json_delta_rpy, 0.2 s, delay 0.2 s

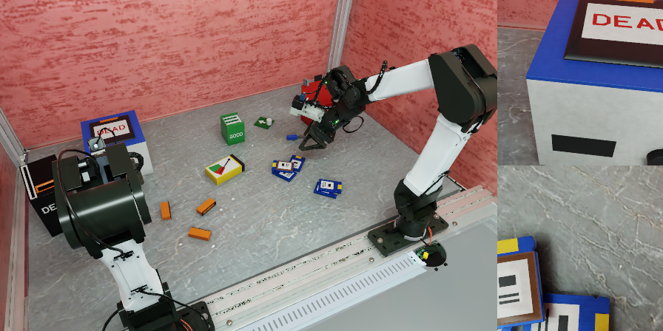R 334 -209 85, 42 45 -79, 72 -70 -1, 67. L 392 326 123, 96 7 -28, 8 -100 1, 94. Camera -322 261 701, 68 -30 -67, -41 -91 -1

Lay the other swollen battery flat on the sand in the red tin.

{"right": {"position": {"x": -1.3, "y": 0.4, "z": 0.0}, "rotation": {"roll": 0.0, "pitch": -0.2, "yaw": 0.4}, "grip": 0.72}}
